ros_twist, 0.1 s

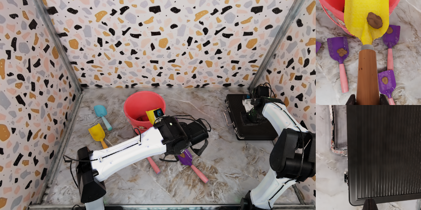R 395 -404 125, 30 -17 -94, 1 -98 18, 0. L 231 25 255, 60 11 -79, 37 -91 15, 22. Camera -132 58 876, 65 0 -76, 0 -100 0

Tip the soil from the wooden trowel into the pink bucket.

right_twist: {linear: {x: 0.000, y: 0.000, z: -0.004}, angular: {x: 0.00, y: 0.00, z: 0.00}}
right_gripper: {position: 0.000}
left_twist: {linear: {x: 0.109, y: 0.046, z: 0.012}, angular: {x: -0.15, y: 0.20, z: 0.19}}
left_gripper: {position: 0.000}
